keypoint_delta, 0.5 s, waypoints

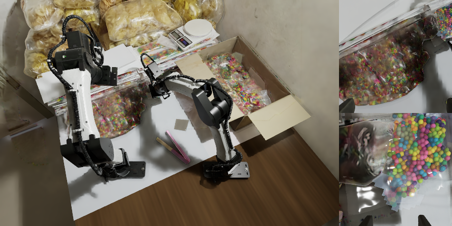R -68 831 586, -16 90 41, 95 3 32, 47. L -264 590 474, 0 89 46, 100 1 -1, 94. Camera 896, -1 88 48, 100 1 0

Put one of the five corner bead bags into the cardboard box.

R497516504507499505499498501 L500500500
